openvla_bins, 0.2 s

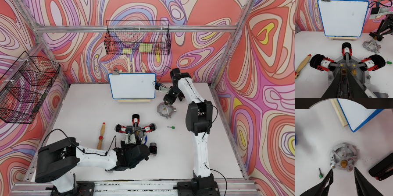R 128 18 988, -28 50 82, 44 -69 57, 47. L -81 193 833, -3 -53 85, 100 -6 0, 9. Camera 881, 0 -64 -77

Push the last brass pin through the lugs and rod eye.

128 128 128 128 128 128 139 128 129 129 126 127 129 16
